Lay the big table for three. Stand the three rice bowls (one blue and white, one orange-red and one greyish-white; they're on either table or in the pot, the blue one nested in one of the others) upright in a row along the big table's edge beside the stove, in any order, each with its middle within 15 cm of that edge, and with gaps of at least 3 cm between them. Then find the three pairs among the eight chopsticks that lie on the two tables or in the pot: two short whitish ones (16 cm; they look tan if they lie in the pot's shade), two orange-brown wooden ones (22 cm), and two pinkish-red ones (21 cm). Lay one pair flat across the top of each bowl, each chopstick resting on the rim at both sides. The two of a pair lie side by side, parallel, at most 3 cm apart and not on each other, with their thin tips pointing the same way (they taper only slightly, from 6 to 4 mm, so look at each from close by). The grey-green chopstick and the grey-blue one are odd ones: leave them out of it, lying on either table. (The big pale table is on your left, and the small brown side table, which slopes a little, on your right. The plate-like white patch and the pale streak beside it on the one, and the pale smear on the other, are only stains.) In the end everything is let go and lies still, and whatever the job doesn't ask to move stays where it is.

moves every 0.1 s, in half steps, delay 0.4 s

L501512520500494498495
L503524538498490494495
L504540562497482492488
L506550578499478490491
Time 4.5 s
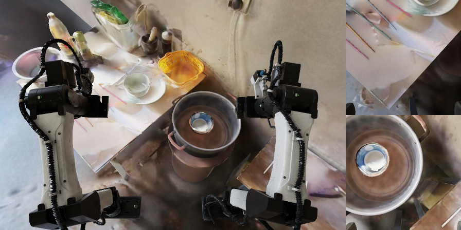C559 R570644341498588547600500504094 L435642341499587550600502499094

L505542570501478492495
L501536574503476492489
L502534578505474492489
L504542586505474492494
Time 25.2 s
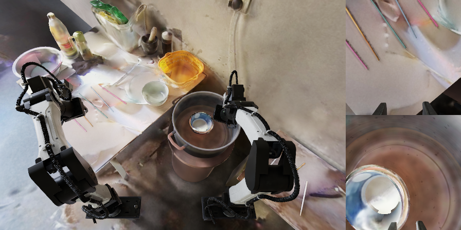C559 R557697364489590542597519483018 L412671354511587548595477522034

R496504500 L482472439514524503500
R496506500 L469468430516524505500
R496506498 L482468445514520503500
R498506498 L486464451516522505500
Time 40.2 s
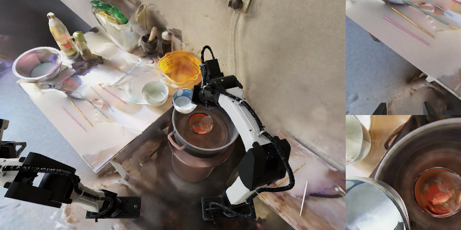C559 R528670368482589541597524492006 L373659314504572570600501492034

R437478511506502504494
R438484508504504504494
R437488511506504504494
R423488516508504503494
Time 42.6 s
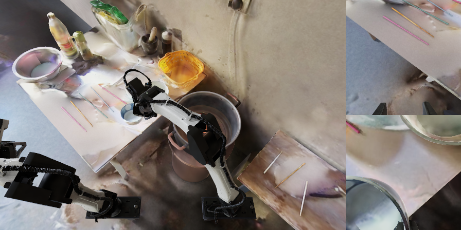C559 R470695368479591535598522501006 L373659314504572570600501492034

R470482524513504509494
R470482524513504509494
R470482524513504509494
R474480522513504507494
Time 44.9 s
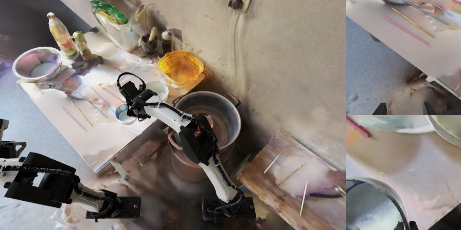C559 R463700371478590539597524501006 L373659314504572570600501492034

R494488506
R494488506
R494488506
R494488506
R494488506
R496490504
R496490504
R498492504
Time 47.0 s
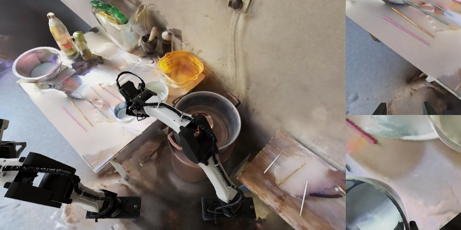C559 R461699372477588541597525501006 L373659314504572570600501492034

R502524500496500496494
R504528498496500494494
R504528498496500494494
R504526498496500494494
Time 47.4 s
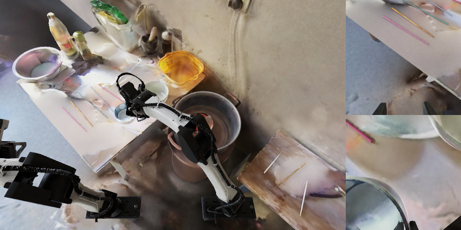C559 R461701372477589541597524501006 L373659314504572570600501492034

R504522498496500496494
R504524498496500496494
R504524498496500496494
R506524498496500494494
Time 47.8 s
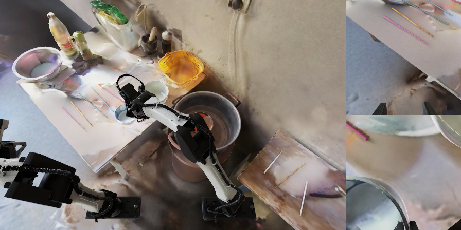C559 R461704372479589539597523501006 L373659314504572570600501492034

R506528496494500494494
R506528496494500494494
R506524496496500494494
R508526495494500494494
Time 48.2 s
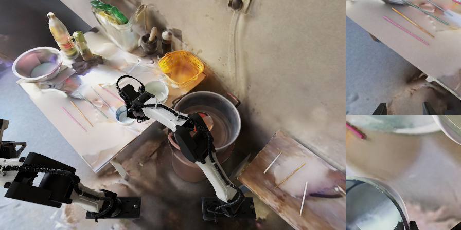C559 R462706372480590539598522500006 L373659314504572570600501492034

R508532493494500494494
R508534493493500492494
R509540491491500493494
R511546489491500491494
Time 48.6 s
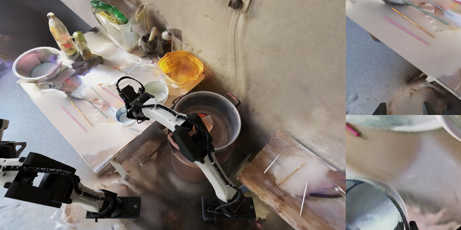C559 R461708372480590538598521500006 L373659314504572570600501492034

R513550489489500491494
R500500500500500500494
hold
hold
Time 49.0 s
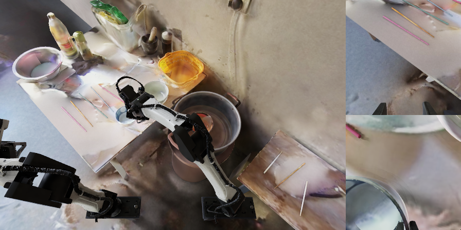C559 R461708373480590538598522500006 L373659314504572570600501492034

hold
R502502498500500500528
R502502498500500500528
R504504498498500498521
R508508493
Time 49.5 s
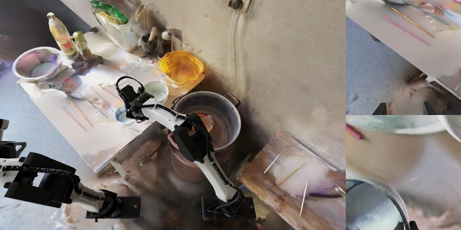C559 R461708373480590539598522500006 L373659314504571570600501492034

R509508491496500494500
R509510491496500494500
R509490491498500498500
R508470493500500500500
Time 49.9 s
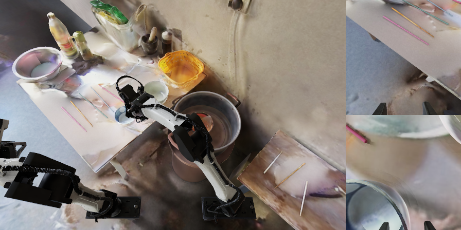C559 R460707374478589540597524500033 L373659314504571570600501492034

R508450493504500504500
R506430496506500506500
R516388493506500506500
R524352492504500506500
R553360486
R585390478498502498500
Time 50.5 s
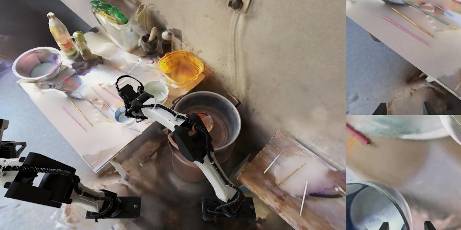C559 R459706374477588541597525500033 L373659314504571570600501492034

R606432468493502492500
R620472471489502489500
R622498471487502489500
R616500470487498491500
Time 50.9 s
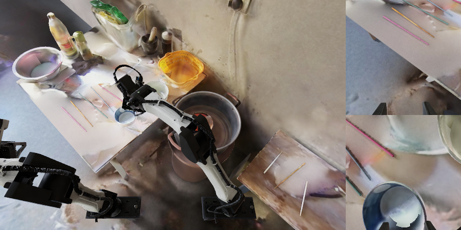C559 R458688376472584546595531502033 L373659314504571570600501492034

R606492472492496495500
R599482477496496498500
R597482477
R597488477498496500500
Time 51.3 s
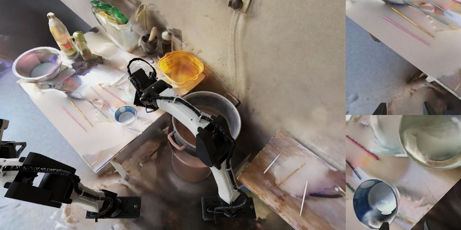C559 R475682373476585546596529496033 L373659314504571570600501492034

R596498475
R596504475498496500500
R594510473498496500500
R592514475500496500500
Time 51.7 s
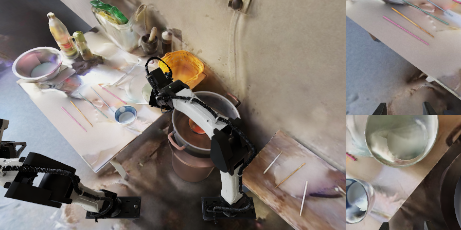C559 R490680372479586546596527493033 L373659314504571570600501492034

R588516476
R586520476500494498500
R585524478500494498500
R584528476500494498500
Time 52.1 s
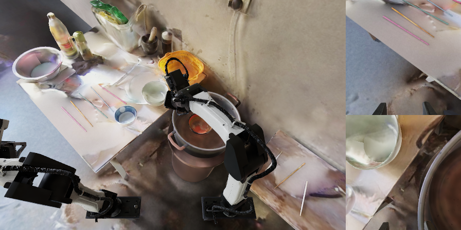C559 R506681371481586547596527489033 L373659314504571570600501492034

R584532474502494498500
R582532474502494498500
R580530476502494498500
R579530478502494498500
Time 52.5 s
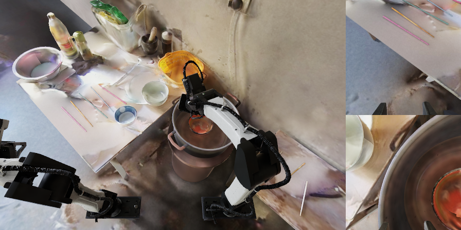C559 R520684369484586548596525486033 L373659314504571570600501492034

R579532478502494498500
R572532475502494498500
R548524476502492500500
R537518479502490500500
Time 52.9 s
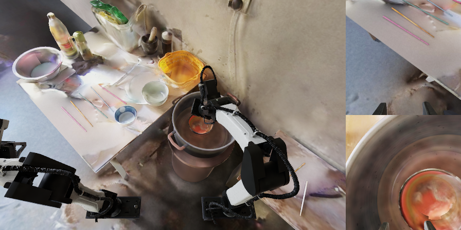C559 R535689368488586550596523483033 L373659314504571570600501492034

R531516480502490500500
R532518478502490500500
R530518476500492500500
R522514476500492500500
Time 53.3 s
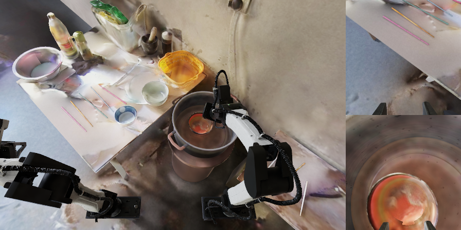C559 R547694367491586551596521480033 L373659314504571570600501492034

R515510479500492502500
R512510477498492502500
R514512477498492502500
R514514475498492502500
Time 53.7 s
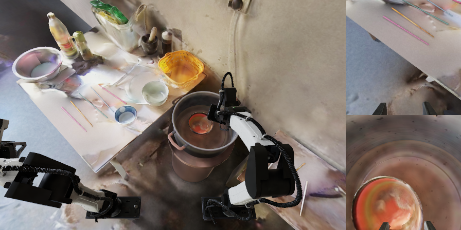C559 R553696367493585552596520480033 L373659314504571570600501492034

R512516475498492502500
R506512475498492502500
R500508478498492502500
R496506478498492504500
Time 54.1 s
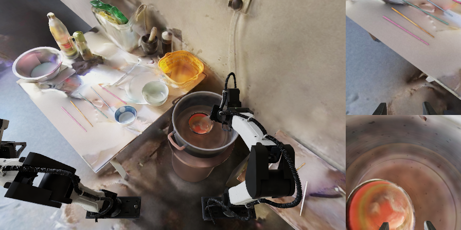C559 R555696367494585553596519480033 L373659314504571570600501492034

R496506476496492504500
R496506476496492504500
R498506474496492504500
R498506474496494504500
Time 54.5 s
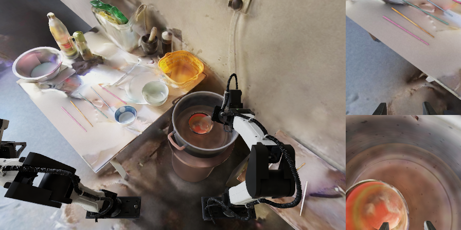C559 R557698367494585553596519480033 L373659314504571570600501492034

R498506476496494504500
R496508474496494504500
R496508474496494504500
R496508474496494504500
R496508474496494504500
R496508474496494504500
R499506480496494502500
R499504488496494502500
R499506490
R499506490
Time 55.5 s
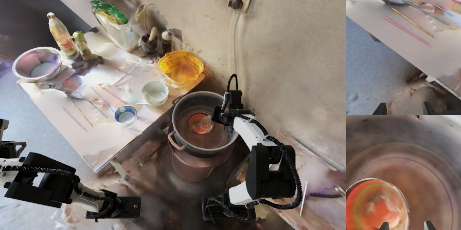C559 R557698366493584553596520481033 L373659314504571570600501492034

R499506492
R499506492
R499506490
R499506492
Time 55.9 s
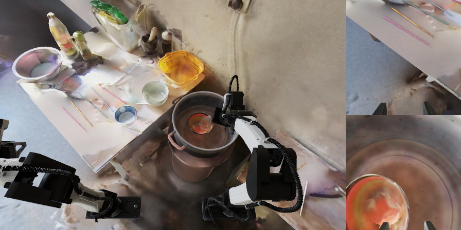C559 R557697365491584553596521483033 L373659314504571570600501492034

R499506492
R499506492
R499506492
R499506492
R497522492
R495536492
R494550494
R492552501
R491554511
R491556513
R489554515
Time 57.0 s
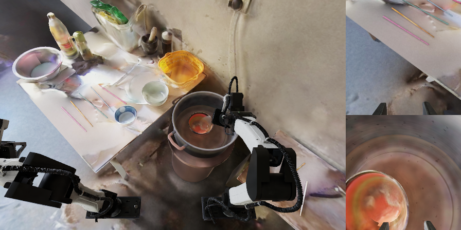C559 R557699364491585552596521484033 L373659314504571570600501492034

R489546515
R487538515
R491528513
R491528511
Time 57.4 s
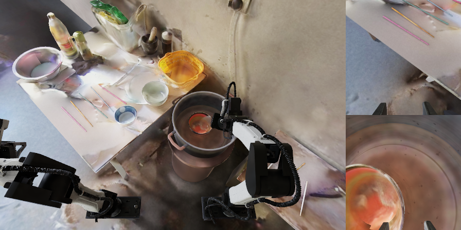C559 R557706362491586551596520483033 L373659314504571570600501492034

R491530509
R490534507
R492536505
R492534507
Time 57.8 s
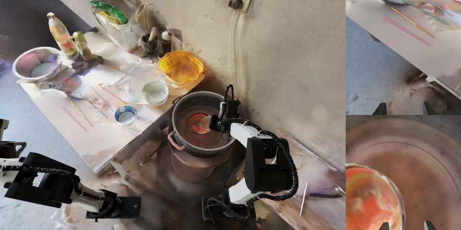C559 R556711363490585551597521484033 L373658314504571570600501492034

R494528506500506498466
R494524504500506498466
R496520504500506498487
R498518504498506500495
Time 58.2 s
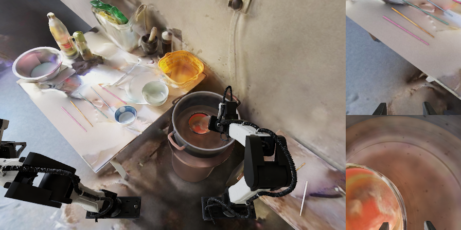C559 R555713363490585552597521485033 L373658314504571570600501492034

R500518502498506498495
R500518502498504498495
R500518502
R500518502
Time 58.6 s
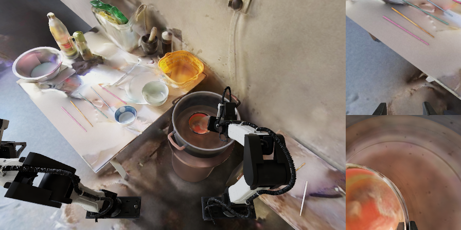C559 R554714364489585552597521485005 L373658314504571570600501492034

R500518502
R500518502
R500518500
R500518498
R502516494496504498495
R503516490494502498495
R503516490494502498495
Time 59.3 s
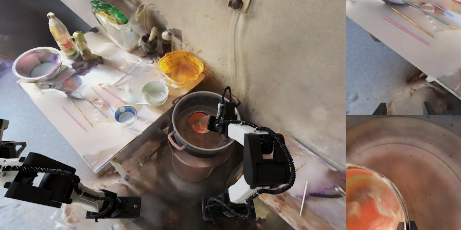C559 R554714365489584553596522485005 L373658314504571570600501492034

R503516488494502498495
R503516488494502498495
R503516488494502496495
R503516488494502496495
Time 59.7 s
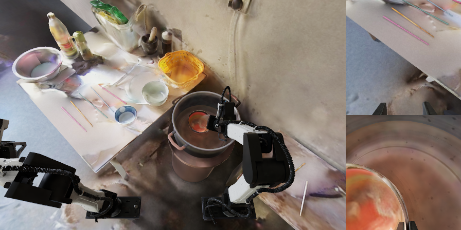C559 R554714366490583554596522485005 L373658314504571570600501492034

R503516488494502496495
R503516488494502496495
R503516488494502498495
R503516488494500498495
R503516488492500499495
R503492488492500497495
R503468488492500497495
R503430486492500499495
R503394486494500498495
R500350496
R496322504508498499495
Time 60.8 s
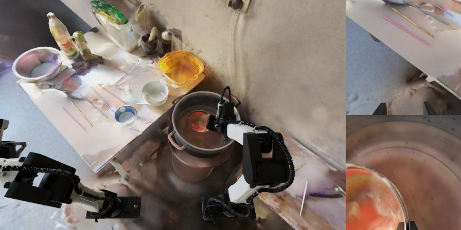C559 R553714366490583554596522484005 L373658314504571570600501492034

R478322498506496502495
R461334481500494502495
R432354469496490504495
R417366460496490506495
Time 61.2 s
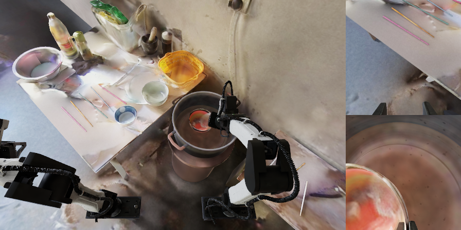C559 R554703364491586550596520482005 L373658314504571570600501492034

R415394458496490506495
R421416460498494506495
R427430465500496506495
R454442477
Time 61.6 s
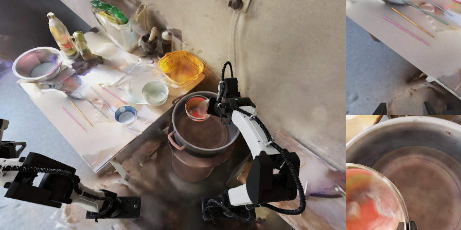C559 R546680366488585552597521488005 L373658314504571570600501492034

R451450483504498506495
R443458488505498508495
R427462489505496508495
R437464492505496508495
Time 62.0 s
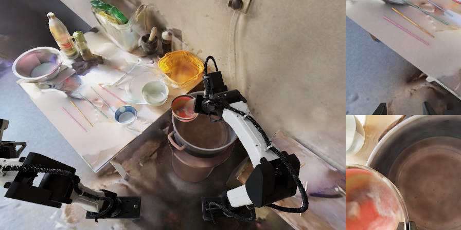C559 R531672361483586548597522495005 L373658314504571570600501492034

R438468496505496508495
R436468497504498506495
R423468495507496508495
R438468496507496508495
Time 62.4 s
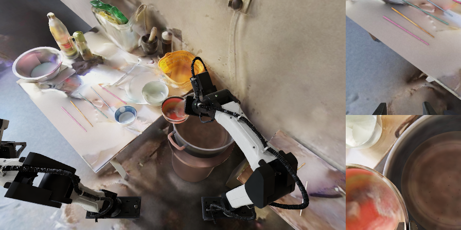C559 R520670358479586546597523500005 L373658314504571570600501492034

R438470498507496508495
R432468505509498507495
R418470504509496509495
R432470503509496509495
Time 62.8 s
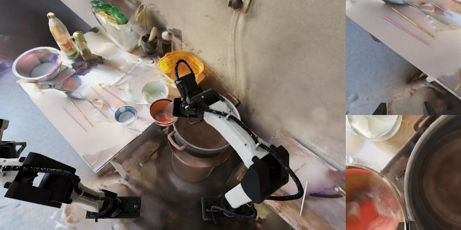C559 R509671355476587544597524505005 L373658314504571570600501492034

R432470505511496511495
R426468509513498511495
R411468510513496511495
R423466512513496511495
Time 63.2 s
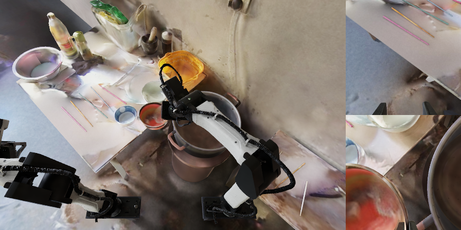C559 R498673353475588541597524509005 L373658314504571570600501492034

R424466509513496513495
R424468509513498513495
R411468510513496513495
R423466512513496511495
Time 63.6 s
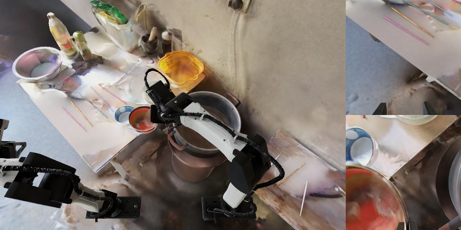C559 R487675350473588540596524514005 L373658314504571570600501492034

R422468508511496511495
R420468510511498511495
R410470508513496511495
R426472505511496511495
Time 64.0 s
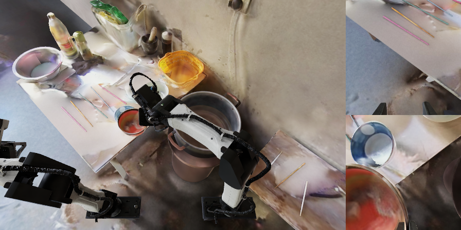C559 R476677349471587539595524518005 L373658314504571570600501492034

R428482503511496509495
R426484507511498509495
R412488508511496511495
R428484507511498511495
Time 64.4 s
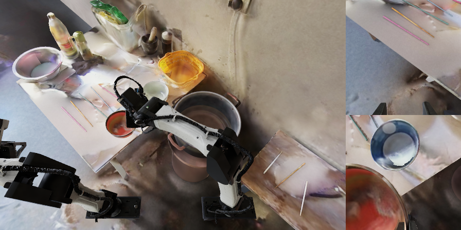C559 R464679348468586539594524523005 L373658314504571570600501492034

R430492505511498511495
R428494509511498511495
R419500512513498511495
R429496511511498511495
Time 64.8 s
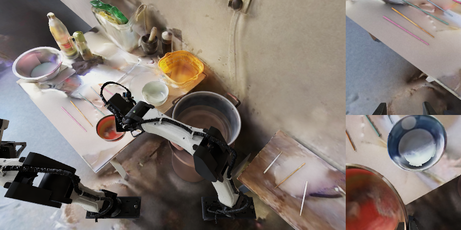C559 R455682346467586539594523527005 L373658314504571570600501492034

R440496508511498511495
R451488512509500513495
R453484515511500513495
R453482517511500513495
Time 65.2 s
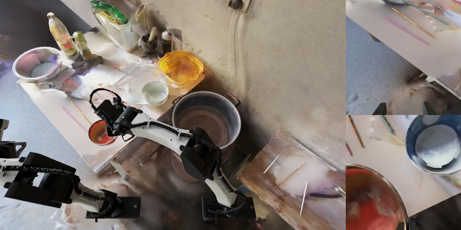C559 R445689344466586539592522531005 L373658314504571570600501492034

R457480515511500513495
R461478513509500511495
R463474515509502511495
R465472515509502511495
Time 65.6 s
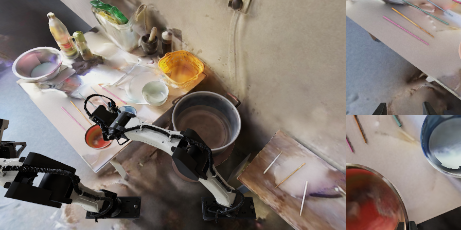C559 R440695343466586538592522533005 L373658314504571570600501492034

R469476514509502511495
R469478512509502511495
R471474514507502512495
R473470514507502512495
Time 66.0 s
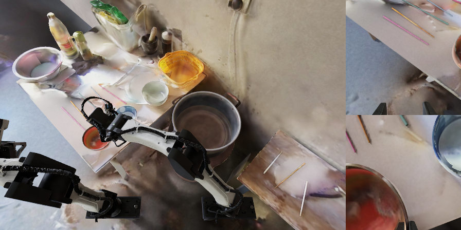C559 R437697343465585539592522534005 L373658314504571570600501492034

R477466514507502512495
R479464514507502512495
R481464513507502512495
R481464513507502512495
